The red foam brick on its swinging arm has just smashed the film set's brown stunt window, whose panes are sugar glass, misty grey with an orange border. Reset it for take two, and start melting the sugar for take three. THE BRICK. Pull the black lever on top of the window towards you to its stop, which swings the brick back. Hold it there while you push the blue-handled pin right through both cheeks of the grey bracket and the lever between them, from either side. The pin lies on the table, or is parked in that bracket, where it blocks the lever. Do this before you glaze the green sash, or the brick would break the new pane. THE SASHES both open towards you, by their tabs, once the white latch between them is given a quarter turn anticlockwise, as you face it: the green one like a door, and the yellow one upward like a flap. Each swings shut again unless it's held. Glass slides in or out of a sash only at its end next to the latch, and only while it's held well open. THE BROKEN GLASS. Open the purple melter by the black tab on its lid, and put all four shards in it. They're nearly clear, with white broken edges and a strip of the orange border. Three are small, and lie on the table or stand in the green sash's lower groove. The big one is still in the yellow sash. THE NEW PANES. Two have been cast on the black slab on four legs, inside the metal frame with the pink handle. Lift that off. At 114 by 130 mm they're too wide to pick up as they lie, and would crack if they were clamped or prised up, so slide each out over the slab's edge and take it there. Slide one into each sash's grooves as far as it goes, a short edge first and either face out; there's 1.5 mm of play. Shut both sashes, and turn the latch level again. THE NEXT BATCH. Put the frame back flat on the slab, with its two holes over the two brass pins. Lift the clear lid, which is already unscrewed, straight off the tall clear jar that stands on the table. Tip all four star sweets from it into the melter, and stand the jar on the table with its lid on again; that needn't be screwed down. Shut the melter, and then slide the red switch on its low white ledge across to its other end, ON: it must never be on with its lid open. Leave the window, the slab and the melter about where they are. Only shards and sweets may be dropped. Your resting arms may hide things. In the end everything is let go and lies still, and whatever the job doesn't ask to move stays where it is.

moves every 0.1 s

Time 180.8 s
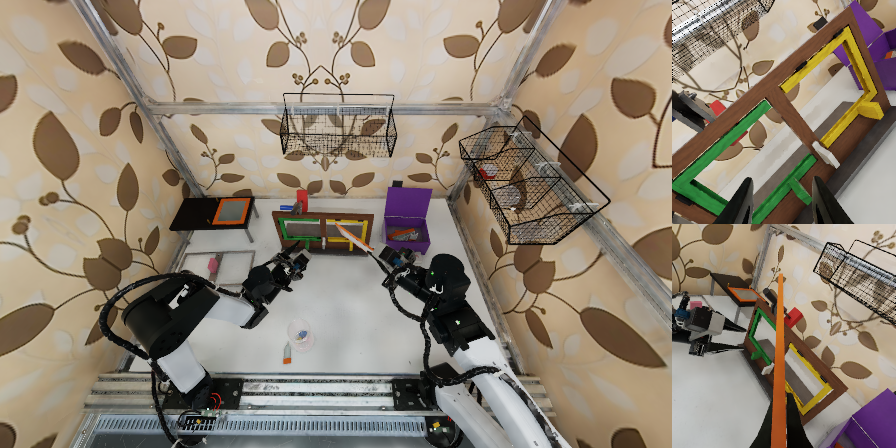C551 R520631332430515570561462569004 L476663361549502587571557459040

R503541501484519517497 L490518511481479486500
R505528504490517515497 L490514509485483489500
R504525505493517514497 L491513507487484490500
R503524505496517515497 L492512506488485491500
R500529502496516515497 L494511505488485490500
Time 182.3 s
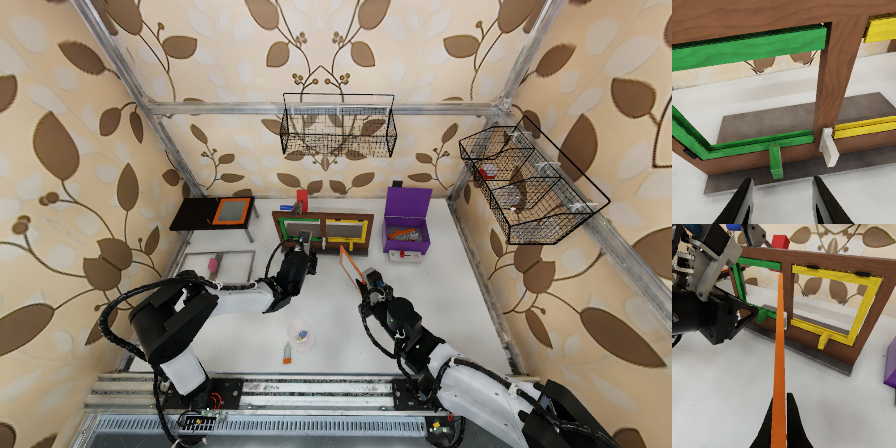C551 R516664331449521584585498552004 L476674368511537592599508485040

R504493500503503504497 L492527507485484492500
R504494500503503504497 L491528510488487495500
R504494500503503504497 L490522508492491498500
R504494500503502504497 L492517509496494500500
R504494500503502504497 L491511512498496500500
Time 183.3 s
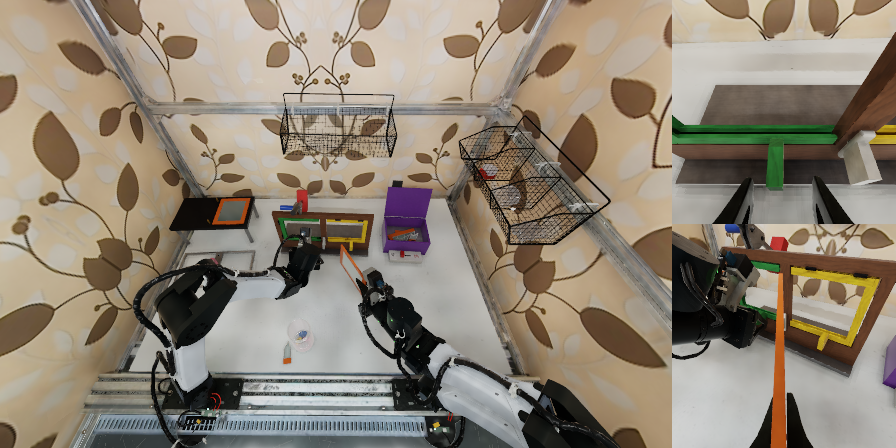C551 R516664331450520584586499552004 L476685374503549587600501496040

R504495500503502503497 L498500511
R504495500503502503497 L498501512
R504495499502502503497 L498500510
R504495500503502503497 L497499507
R504495500502502503497 L498497505
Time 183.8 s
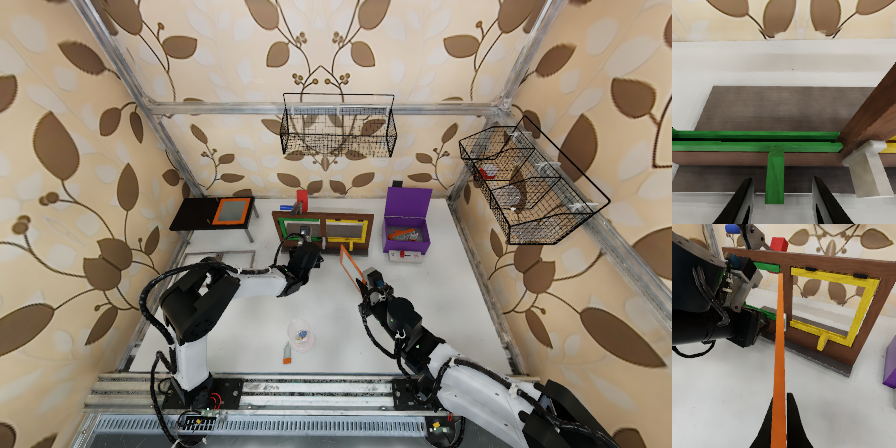C551 R516664331450520584586499552004 L476686376503549587600501496040

R504496500502502503497 L498497505
R503496499502502503497 L498497505
R503496499502502503497 L498497505
R504496500502502503497 L498497505
R504495500502502503497 L497498505
R504495500502502503497 L497498504
R503496499502502503497 L498499502
R503496499502502503497 L498499501
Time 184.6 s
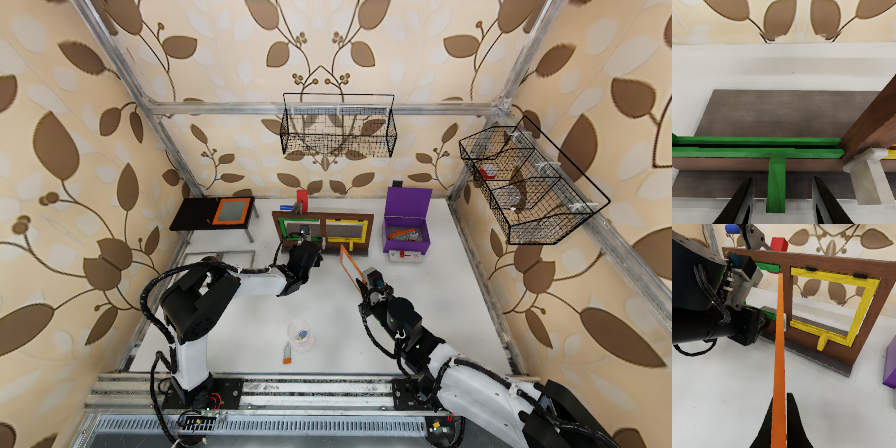C551 R516664331450520584586499552004 L475685377503548588600500496040

R504496500502502503497
R504495500502502503497
R504495500502502503497
R503496499502502503497
R503495499502502503497
R504496500502502503497
R504496500502502503497 L498501500
R504496500502502503497 L498501500
R503496499502502503497 L498501500
R503496499502502503497 L498501500
R504496500502502503497 L498501500
R503496500502502503497 L498501500
R503495499502502503497 L498501500
R503496499502502503497 L498501500
R503496499502502503497 L498501500
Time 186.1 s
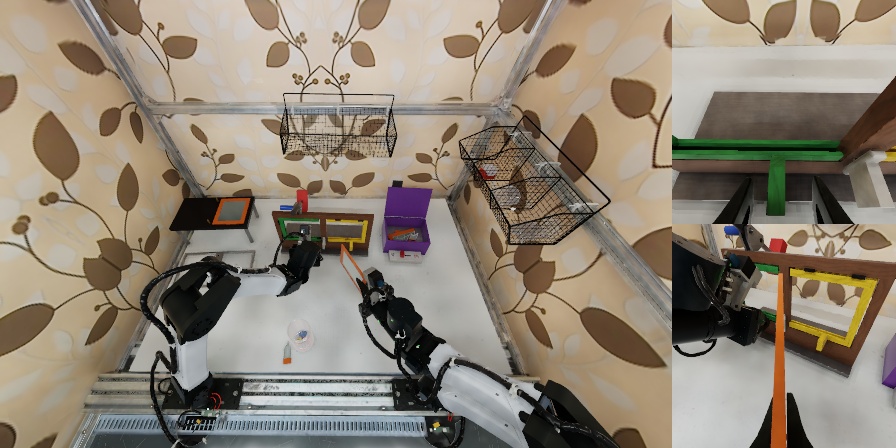C551 R516664331450520584586499551004 L475685377503547588600501496040

R503497499502501503497 L499501500500499501468
R503497499502501503497 L499501500499499500468
R503496499502501503497 L500501500499500500484
R502496499502501503497 L503500499
R502496499502501503497 L503501499
R502496499502501503497 L503501499
R502496500502501503497 L501501493499509500500
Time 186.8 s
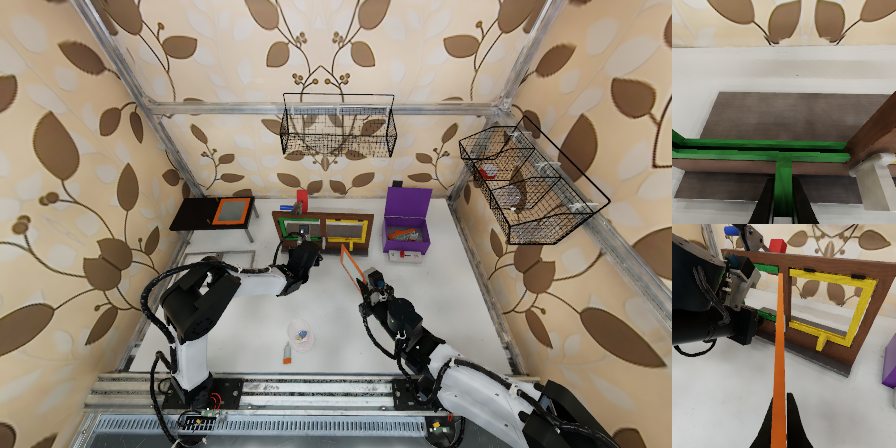C551 R516664331450519584586499551004 L474685377501547588600501498011

R502496500502501502497 L500501487499516500500
R502496500 L498501482499523500500
R502497500 L496501478499527502500
R502497500 L495501478499528502500
R502497500 L494501478499528502500
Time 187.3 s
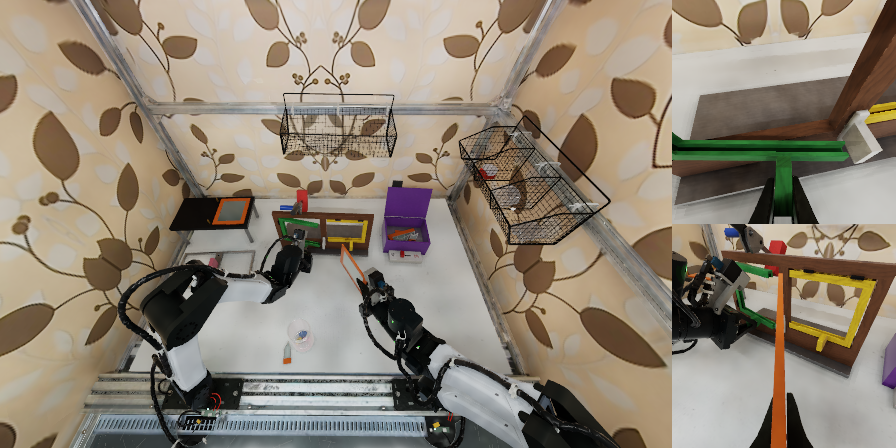C551 R516663331450519585586499551004 L473685372524546585596500473010

R502497500 L492501479499528502500
R502497500 L491501479499529502500
R489502494 L490501480499528502500
R475507488501500501497 L490501481499528502500
R475509488 L492501485499522502500
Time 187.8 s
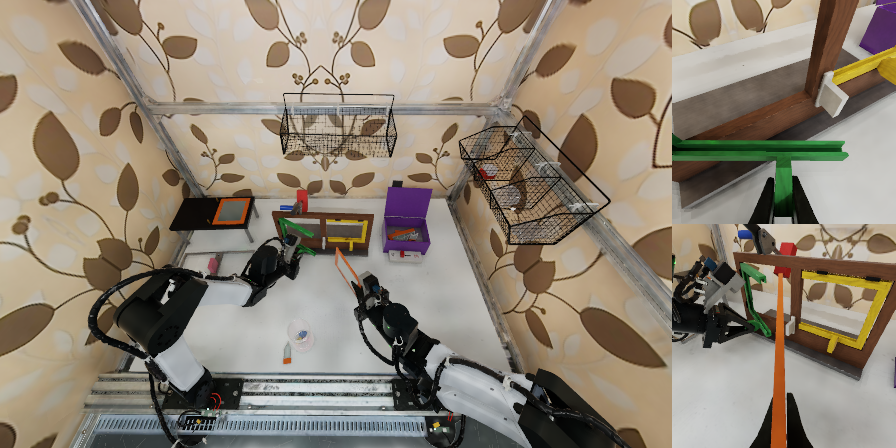C551 R510665328447518583584499554004 L469685366549547574583500445011

R476509490500502502497 L491501485500521502500
R476504491502504503497 L489501485500522502500
R480502493502504503497 L491501487500519502500
R476501492502503504497 L490501487500520502500
R476494495503504506497 L489501488500520502500
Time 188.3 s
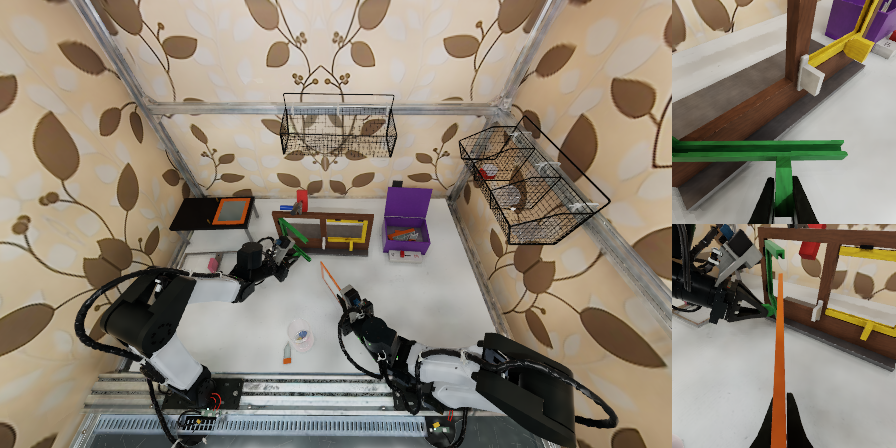C551 R501672322446521581583497556004 L466685363565547560569499427011

R475495496502504505497 L490501488500518502500
R475494500502503505497 L489501489500519502500
R479493505502504505497 L489501490500518502500
R480495506502503504497 L490501490500518502500
R485496504501502503497 L493500492500513502500
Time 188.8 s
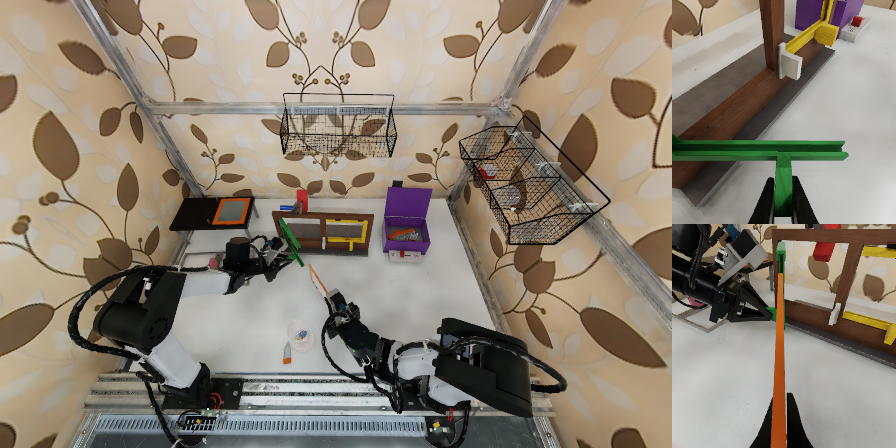C551 R492673321446518582583498555004 L461685360575547546552500415010

R489495506501502503497 L497500494500509501500
R491495508 L500500495500505500500
R491497510 L500500496500503500500
R491498511 L501500497
R491499510 L501500497
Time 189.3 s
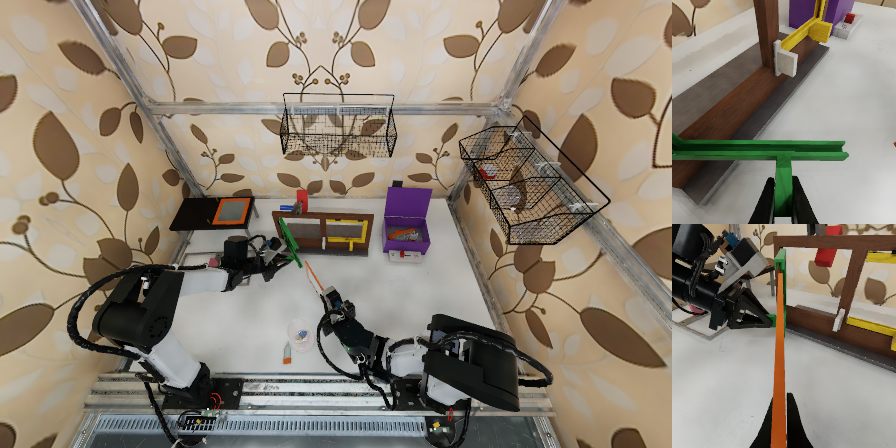C551 R489671323447516583584499554004 L461685360576547544550500413010

R491500510 L501500497
R492500508 L500500497
R493501505 L501500497
R494500503 L501500497
R494500502 L501500497
